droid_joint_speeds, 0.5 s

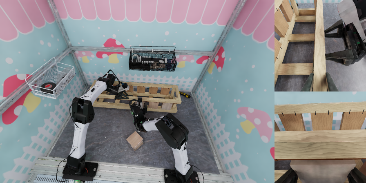R joints 45 117 59 42 44 12, 445 -29 118, 98 -1 -21, -1 -100 0, 77. L joints -11 132 125 -66 56 71, 459 70 175, -1 -84 -54, -100 1 -1, 19. Camera -105 -41 824, 70 4 -72, 7 -100 1

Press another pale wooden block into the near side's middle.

[-0.01, 0.01, 0.03, 0.06, 0.00, -0.02, 0.61, 0.00, 0.00, 0.00, 0.00, 0.00, 0.00, 1.00]
